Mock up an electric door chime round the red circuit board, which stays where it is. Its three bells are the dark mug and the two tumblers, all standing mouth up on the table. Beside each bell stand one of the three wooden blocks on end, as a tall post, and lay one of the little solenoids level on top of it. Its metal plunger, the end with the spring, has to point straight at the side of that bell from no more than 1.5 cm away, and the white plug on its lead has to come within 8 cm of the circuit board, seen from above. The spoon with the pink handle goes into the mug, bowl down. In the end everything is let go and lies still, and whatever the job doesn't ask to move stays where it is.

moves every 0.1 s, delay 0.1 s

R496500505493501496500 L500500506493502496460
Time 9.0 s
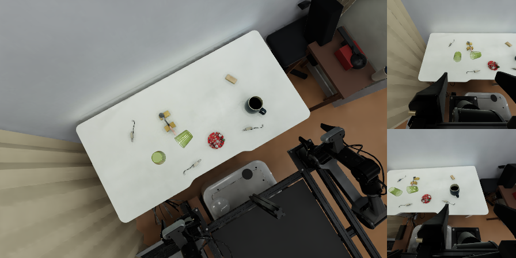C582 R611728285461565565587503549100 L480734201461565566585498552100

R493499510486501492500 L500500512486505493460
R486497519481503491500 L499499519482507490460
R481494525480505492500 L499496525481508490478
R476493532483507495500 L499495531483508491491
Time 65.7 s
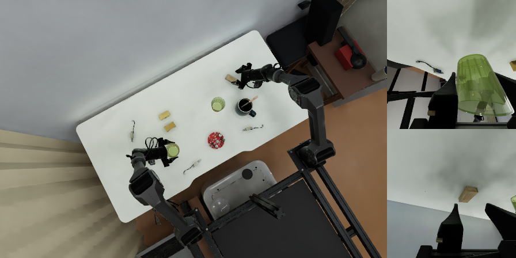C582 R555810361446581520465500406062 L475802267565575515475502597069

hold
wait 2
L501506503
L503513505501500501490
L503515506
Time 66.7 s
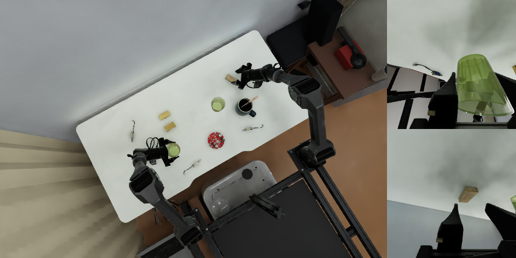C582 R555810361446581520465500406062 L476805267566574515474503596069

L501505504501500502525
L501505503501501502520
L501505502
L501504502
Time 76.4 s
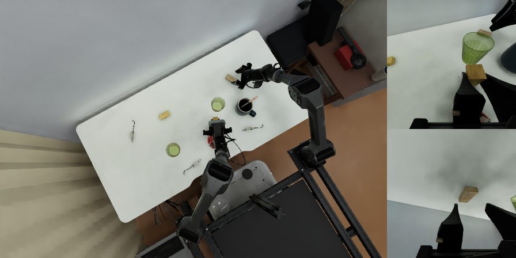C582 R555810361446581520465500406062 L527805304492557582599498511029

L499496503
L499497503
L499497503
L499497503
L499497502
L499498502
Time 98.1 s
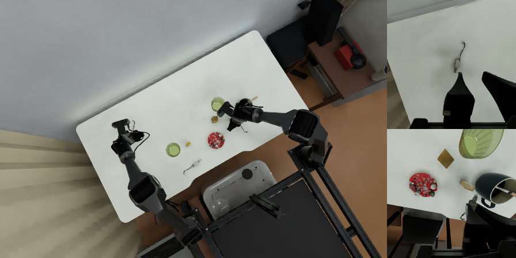C582 R548791305514599503565488575012 L421793282493596529596499528044

R486496499493524501490 L485532504489516500500
R486497499492524501490 L489528504492512501500
R485497499492524501490 L493515503496507501500
R484497499492524501490 L496504503499504501500
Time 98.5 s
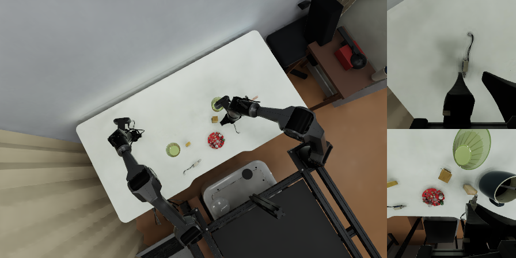C582 R543790308510599495583494555012 L416805281497599517599500512044

R483497498491523500490 L497497504
R483497498491523500490 L497494505
R483497498490523500490 L497494505
R483498498489523500490 L498495504
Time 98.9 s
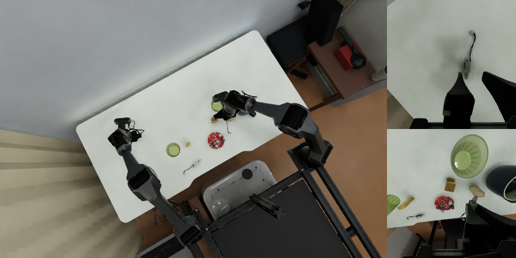C582 R538791310505599486595499531012 L415806282497599516599501511044

R482498498489523500490 L499496503
R482498498488523500490 L500498501
R483498498488521500490 L500498501
R485499497489518500490
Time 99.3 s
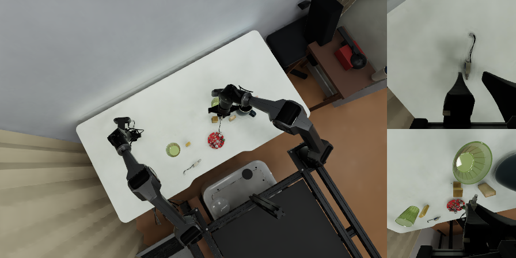C582 R532792311499597476600503505012 L415805282497599517600502510044

R487498496490514500490
R491500495492510499490
R494501494493507499490
R496502494493506498490
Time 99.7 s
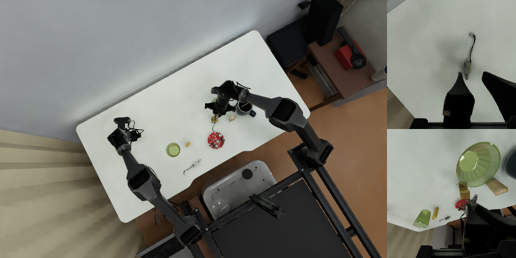C582 R528794312494595469599503488012 L415805282497599517600502509044

R497502494493505498490
R497502495494505499490
R497500494495504499490
R498498494496502499490
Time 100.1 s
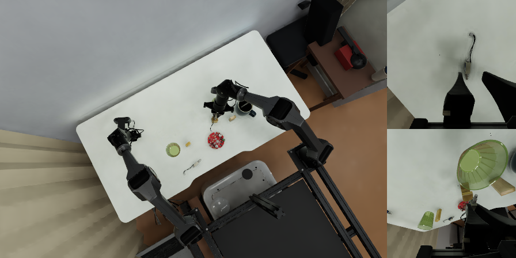C582 R527797312493594466598501482012 L415805282497599517600502509044

R499495494496501500490
R500494493497500500490
R501494493497499500490
R501495493497499499490
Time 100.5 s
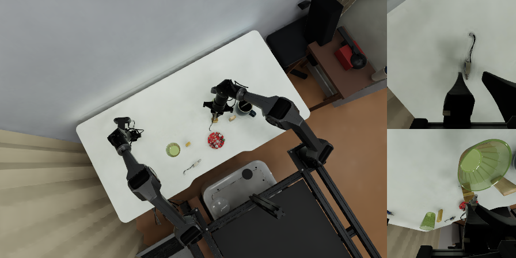C582 R527798312492593465598501479012 L415805282497599517600502509044

R501495494
R500496496
R499497498
R498497499
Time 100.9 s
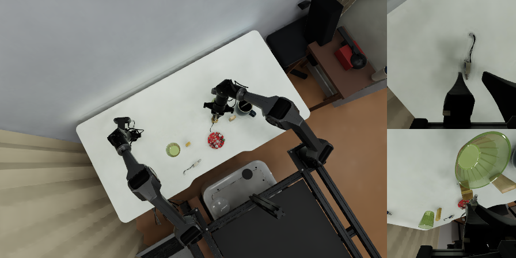C582 R528797310493592463598499480012 L415805282497599517600502509044

R498498500
R499498500
R499498500
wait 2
R499503499
R499507499
R499510498
R499512498501499501490
R499513499
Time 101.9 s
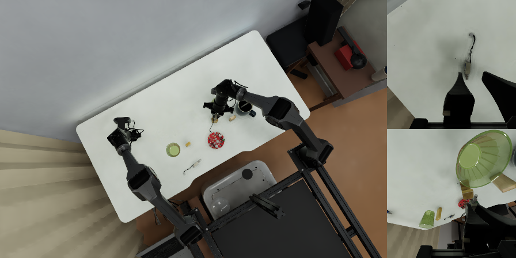C582 R527797310493592463598500480012 L415805282497599517600502509044

R500515498
R501517497
R502518497
R502516497
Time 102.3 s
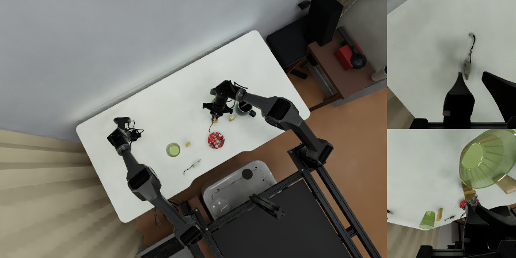C582 R526798310492593464598501480012 L415805282497599517600502509044

R502513498
R503511499
R503510499
R503510499
R502510499
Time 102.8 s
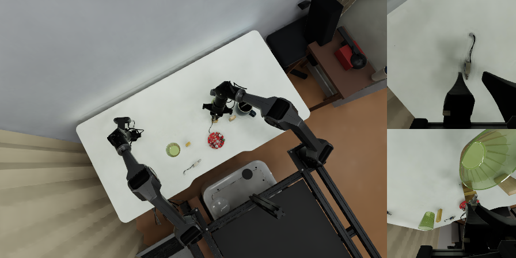C582 R526800309492593463598501480012 L415805282497599517600502509044

R502508499
R502505499
R501502500
hold
